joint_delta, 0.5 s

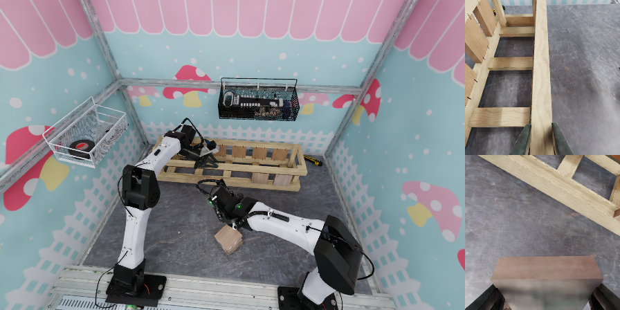R joints 57 94 67 -31 28 18, 283 -10 133, 64 13 -75, 44 -87 22, 77. L joints -11 132 125 -66 56 71, 459 70 175, -1 -84 -54, -100 1 -1, 19. Camera -105 -41 824, 70 4 -72, 7 -100 1

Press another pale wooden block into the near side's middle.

R460512346986640443460 L500500500500500500481
